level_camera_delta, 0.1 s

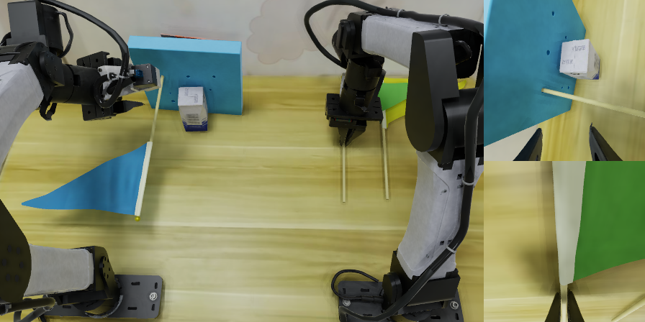R 197 706 391, -1 96 -28, 99 -2 -10, 5. L -199 572 418, 49 75 44, 11 45 -89, 42. Camera 720, -1 90 44, 100 2 0

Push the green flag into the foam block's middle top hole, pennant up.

R493470496501497502495 L500500500500500500501
